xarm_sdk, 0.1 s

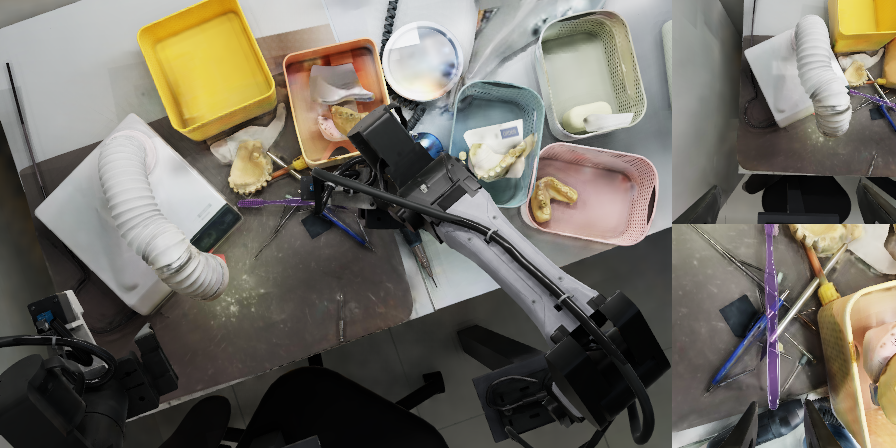R 353 -53 70, 16 31 -94, 94 -32 6, 30. L 268 274 306, 47 -1 -88, 3 -100 2, 92. Camera 270 16 1163, 5 -2 -100, -34 -94 0
right.set_servo_cartesian([353.0, -52.9, 69.6, 176.5, -20.0, 72.4])
right.set_gripper_position(277)
left.set_servo_cartesian([268.2, 274.3, 305.5, 178.5, -28.3, 2.3])
left.set_gripper_position(850)

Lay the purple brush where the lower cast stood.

right.set_servo_cartesian([355.8, -45.6, 61.8, 175.8, -20.0, 73.1])
right.set_gripper_position(271)
left.set_servo_cartesian([268.2, 274.2, 305.7, 178.5, -28.3, 2.3])
